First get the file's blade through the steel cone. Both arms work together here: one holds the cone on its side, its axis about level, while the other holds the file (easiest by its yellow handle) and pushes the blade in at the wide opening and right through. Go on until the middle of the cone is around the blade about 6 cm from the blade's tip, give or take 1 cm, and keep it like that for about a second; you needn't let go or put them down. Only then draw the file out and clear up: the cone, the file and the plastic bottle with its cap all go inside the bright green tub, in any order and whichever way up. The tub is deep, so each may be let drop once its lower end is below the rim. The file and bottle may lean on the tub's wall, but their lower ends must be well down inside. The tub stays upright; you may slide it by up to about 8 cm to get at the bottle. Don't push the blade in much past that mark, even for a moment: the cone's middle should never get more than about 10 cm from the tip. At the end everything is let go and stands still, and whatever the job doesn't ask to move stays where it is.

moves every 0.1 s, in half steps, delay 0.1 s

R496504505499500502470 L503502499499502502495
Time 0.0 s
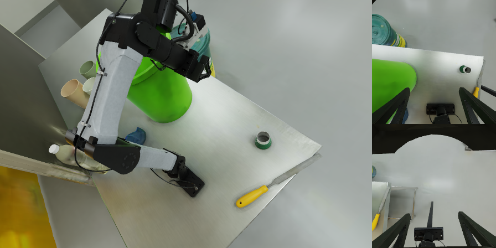C557 R605608229529589534573502432092 L475603354528589535575502434092

R489506508500500504470 L506506496499504502495
R469522523497500514485 L518518491496512507500
R446536538495502524500 L530528484495522511500
R418556553490506535500 L545546475493534519500
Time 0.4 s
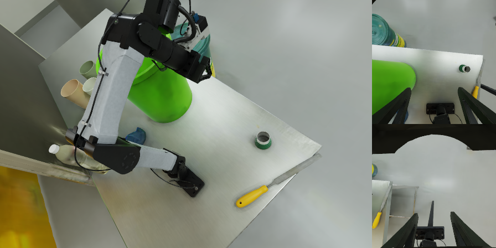C557 R600611233523591534575506434063 L477605352528590532572502431088

R400566563485510539500 L553556468490542524500
R389570564482516538500 L558564464490548529500
R384570559476520535500 L557566461492550530500
R383568552472524526500 L556568458494552530500
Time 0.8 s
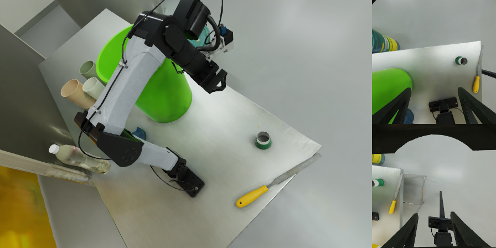C557 R580622244502597525575515436063 L488615345523596519552504415088

R382568549468528520500 L556568458497554530500
R382568545468530511500 L555568456498556530500
R381568542469530505500 L555568456499556529500
R380568539475532497500 L556566458500556527500
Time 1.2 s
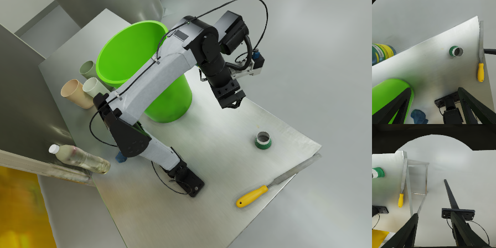C557 R557633252492599506571510431063 L498627335511599509524506403088

R381568542480532490500 L556566458501556525500
R381568538486534487500 L552566457504556524500
R382568536491534482500 L551566456505554522500
R381566533498536481500 L548564457505554522500
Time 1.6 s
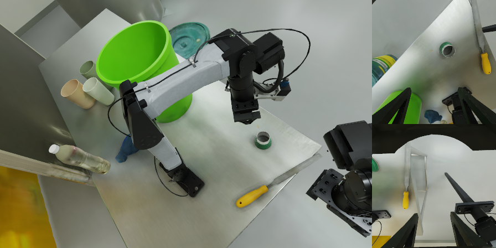C557 R533644259495600497566501425063 L506638325500600506494506400088

R380566532503536481500 L547564458506552521500
R379562534511538483500 L544562459505552518500
R380556537517538484500 L543558461506550516500
R393542537521536488500 L538548467505544513500
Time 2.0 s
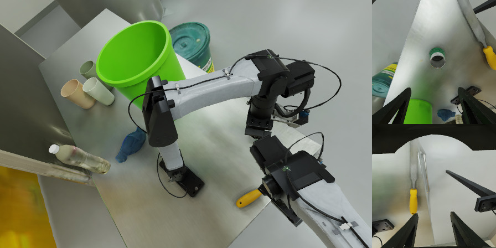C557 R511658261503600496558495419063 L512649316490599507467504406088

R410530534522534491500 L536540473505538512500
R444514528519528494500 L529524485505528504500
R466504528516522494500 L527510495505520498500
R485494526513516495500 L523498502505512494500
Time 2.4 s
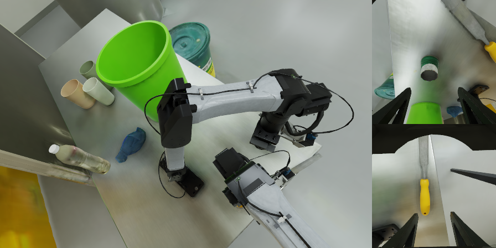C557 R499663263506600501549498413063 L514656311485598509452501412088

R492490525512510497500 L520494505504508495500
R496490522512506497500 L518494504504506495500
R494490522510504498500 L518494504504504495500
R495490520510504498500 L519494503503504495500
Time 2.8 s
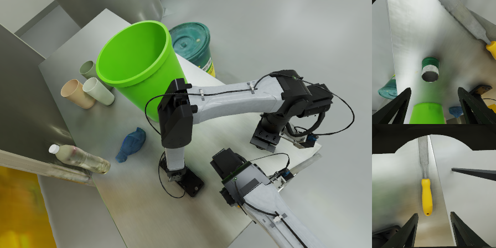C557 R498664264506600502546499411063 L514656311485598510451501413088

R496490518508502497500 L519496503503504495500
R496490518508502497500 L519496503503504495500
R496490518508502497500 L519496503503504495500
R496492518508502497500 L519496503503504495500
R496492518508502497500 L517496502503504495500
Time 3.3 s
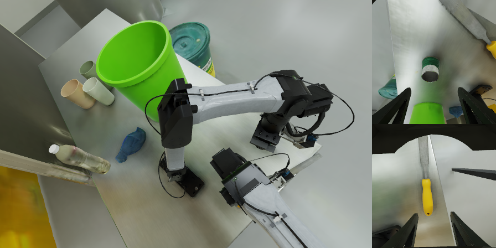C557 R498663264506600502545499411063 L515656311485598510451502413088

R496492518508502497500 L514494503
R496492518508502497500 L510496503
R496492518508502497500 L510496503
R497492514508502497500 L510496503
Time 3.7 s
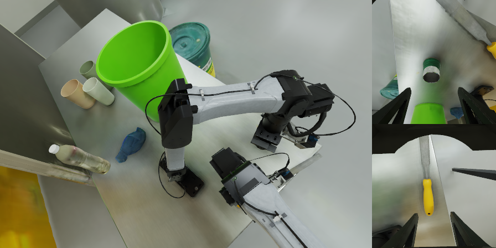C557 R498663265506600504545501411063 L515656311486598511450502413088

R500496509 L510496503
R500498504 L510496503
R500498504 L508496502
L506498501
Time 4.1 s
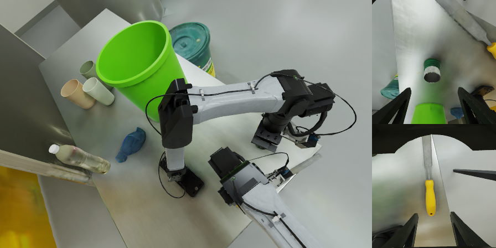C557 R498663266508600505544502410063 L516656312487599511450503414088

L506498501
L504498500
L506498501
L504498500
L504498500
L504498502
L504498502
R499502502 L504502502
R497506505 L503508504
R497524510500498500500 L500524509
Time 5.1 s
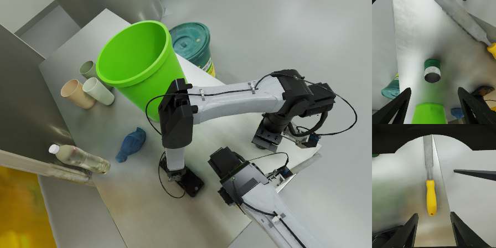C557 R498663267507600507544503410063 L517656312488599511450504414088

R498540513498496499500 L491542513
R502562510496496498500 L478566514499500506500
R510578503493494496500 L469580514499500511500
R520580492490494493500 L466574515499498511500
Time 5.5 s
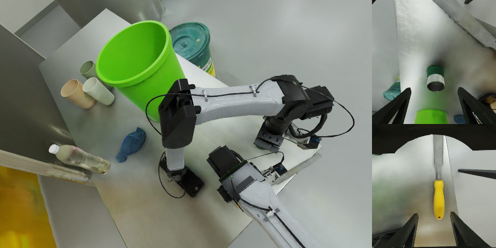C557 R495669271504599511545508411063 L518663312492599512448506415088

R523574485488496492500 L466564515499498511500
R521554484490496493500 L471544510498498508500
R520538486491496496500 L476530508499498506500
R520526487493496496500 L479520507499498506500
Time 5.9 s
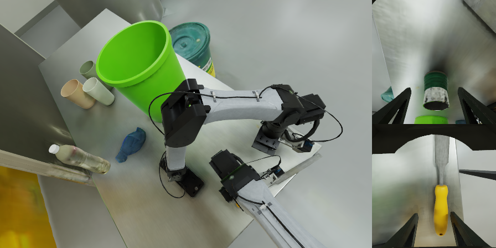C557 R495676271505599510546506411063 L517670313490599512448505415088

R520522487493498496500 L479516507499496506500
R520520486491498496500 L480514508499496506500
R520520486491498496500 L480514508499496506500
R520520487491498496500 L481512506499496506500
R520520486491498496500 L481512506499496506500
R520520487491498496500 L481512506499496506500
R520518487491498496500 L481512506499496506500
R520518487493498496500 L481512506499496506500
